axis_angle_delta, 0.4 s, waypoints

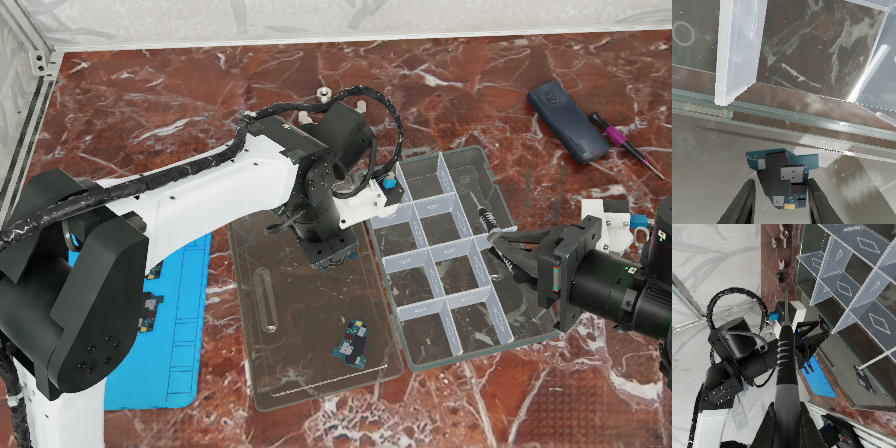R 248 -148 197, 57 71 -42, -44 -18 -88, 13. L 323 39 35, 3 -14 -99, -90 -44 4, 35. Camera 5 -9 726, 46 6 -89, 1 -100 -6

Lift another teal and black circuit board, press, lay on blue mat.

right position: 0.0 0.0 0.0; rotation: 0.01 0.68 -0.73 0.1; gripper: 0.0
left position: -0.1 0.4 1.6; rotation: -0.43 -0.62 0.66 2.4; gripper: 0.0
